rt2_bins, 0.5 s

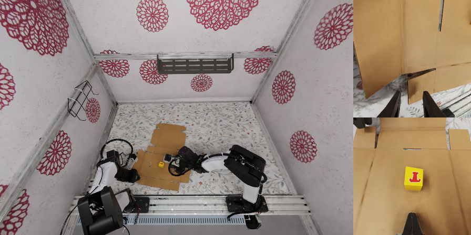R 200 93 22, 12 74 -66, 99 -16 0, 0. L 132 290 31, 8 -37 -93, -18 -92 35, 32. Camera -126 41 891, 63 1 -78, -1 -100 -2

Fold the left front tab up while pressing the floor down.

0 128 128 128 129 128 128 255 128 127 124 128 128 128 166
